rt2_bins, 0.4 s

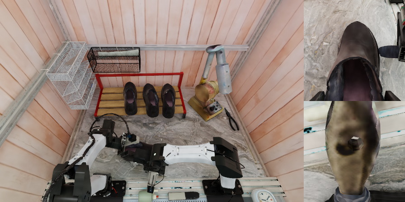R 76 58 57, 1 6 -100, 20 98 6, 33. L 178 153 115, 2 -83 -56, -100 -2 -1, 68. Camera -120 78 871, 64 -2 -77, -1 -100 1

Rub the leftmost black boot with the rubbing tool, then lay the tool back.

0 138 88 127 107 129 117 255 128 128 128 128 128 128 180
